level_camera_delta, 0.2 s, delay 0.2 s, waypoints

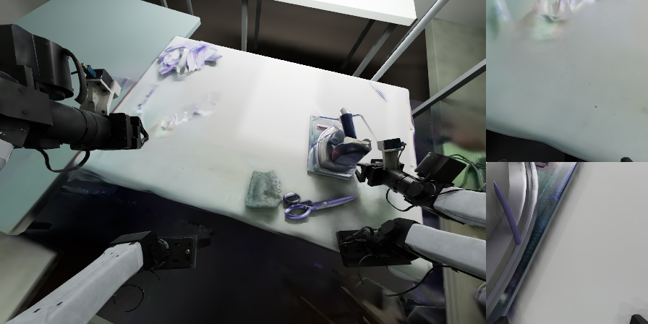R 440 547 231, -15 68 72, 98 4 17, 78. L -261 347 209, -2 91 41, 100 0 5, 70. Camera 562, 2 92 39, 100 -2 0

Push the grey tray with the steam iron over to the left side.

R471506483496496505502 L501500500500501501499
